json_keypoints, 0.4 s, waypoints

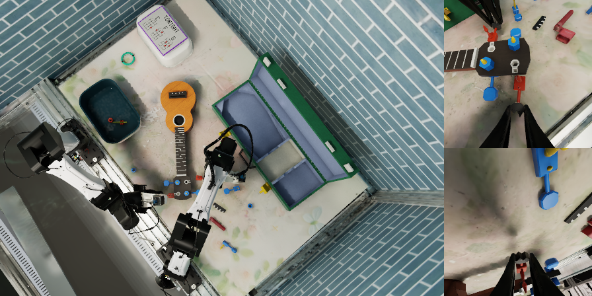R 300 -125 46, -25 -1 -97, -69 -70 19, 22. L 111 -53 48, 59 -33 -73, -60 -79 -12, 21. Camera 307 -181 1269, 8 10 -99, 77 -64 0
{"right": {"points": [330.1, -123.5, 161.7, 314.1, -110.5, 41.6, 285.4, -139.4, 49.5]}, "left": {"points": [40.2, -12.8, 136.0, 98.9, -69.2, 45.5, 123.5, -36.5, 50.4]}}

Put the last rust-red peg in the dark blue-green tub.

{"right": {"points": [331.7, -123.6, 223.8, 310.0, -117.2, 105.5, 296.1, -131.2, 109.0]}, "left": {"points": [34.5, -6.6, 195.6, 99.0, -54.5, 105.9, 111.0, -38.7, 108.3]}}
